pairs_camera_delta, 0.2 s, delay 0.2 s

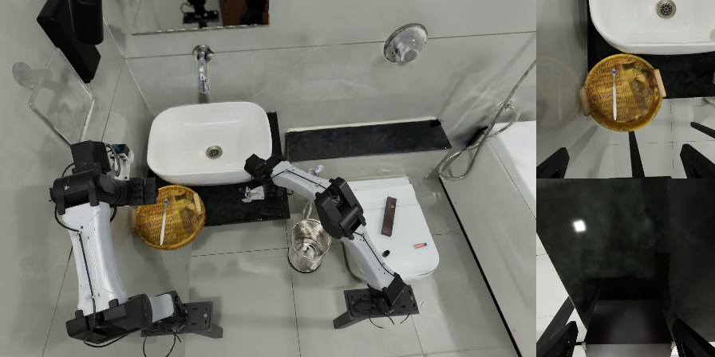R 18 97 1067, 4 52 85, 9 -85 52, 83. L -345 40 774, 0 8 100, 100 -8 1, 95. Camera 986, -2 -52 -86

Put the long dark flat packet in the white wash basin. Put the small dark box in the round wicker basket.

R: position x=+4 y=-22 z=-42 rotation rx=+0.2 ry=+0.6 rz=+0.7 grip=+1 | L: position x=+41 y=+3 z=+23 rotation rx=-2.7 ry=+3.9 rz=+11.5
